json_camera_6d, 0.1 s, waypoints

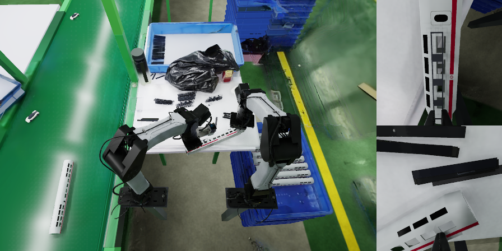R 234 18 974, 0 51 86, 99 14 -8, 0. L 16 86 922, 10 44 89, 40 80 -45, 9. Camera 921, -1 -49 -87
{"right": {"position": [0.234, 0.018, 0.974], "rotation": [0.163, -0.849, 0.502, 0.987, 0.139, -0.084], "gripper": 0.000}, "left": {"position": [0.016, 0.086, 0.922], "rotation": [0.909, -0.405, 0.095, 0.403, 0.800, -0.445], "gripper": 0.009}}

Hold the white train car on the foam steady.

{"right": {"position": [0.234, 0.021, 0.983], "rotation": [0.159, -0.859, 0.486, 0.987, 0.137, -0.081], "gripper": 0.000}, "left": {"position": [0.016, 0.095, 0.934], "rotation": [0.912, -0.398, 0.101, 0.398, 0.800, -0.449], "gripper": 0.007}}
